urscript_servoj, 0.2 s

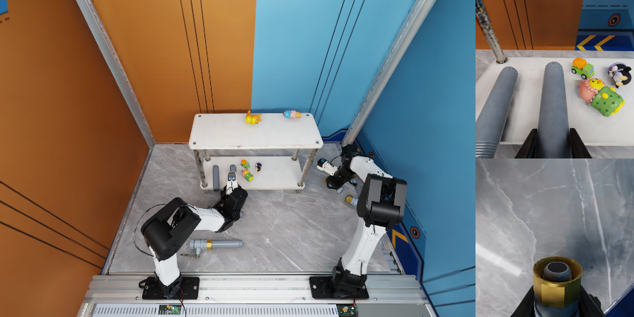R joints -14 117 88 -48 -4 -54, 424 -396 53, 22 2 -98, 63 -77 13, 41. L joints -44 103 43 34 -42 -19, 388 82 106, 94 1 -34, 1 -100 0, 33. Camera -124 53 893, 65 1 -76, 0 -100 -1
servoj([-0.2405, 2.0448, 1.5376, -0.8444, -0.0695, -0.9339]) # right
rq_move(147) # right
servoj([-0.7719, 1.8050, 0.7484, 0.5903, -0.7325, -0.3296]) # left
rq_move(166) # left

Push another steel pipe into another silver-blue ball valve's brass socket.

servoj([-0.2464, 1.7696, 1.2737, -0.6652, -0.1291, -1.0214]) # right
rq_move(255) # right
servoj([-0.8588, 1.5983, 0.6854, 0.4891, -0.8185, -0.4454]) # left
rq_move(255) # left
